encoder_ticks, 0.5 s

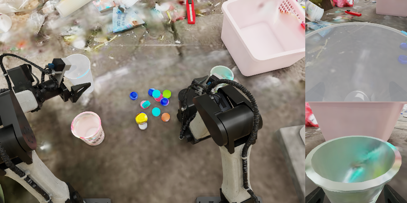R joints 22 125 36 71 63 16, 406 -227 50, 74 -66 -14, -67 -74 0, 80. L joints 24 114 57 6 67 48, 426 248 86, 60 -75 -29, -78 -62 0, 86. Camera -6 6 817, 41 -1 -91, -1 -100 0
2300,3466,2452,2861,2761,2230,80,2319,3341,2693,2120,2815,2598,86

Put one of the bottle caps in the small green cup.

2306,3462,2447,2859,2771,2236,94,2323,3330,2694,2114,2832,2602,94
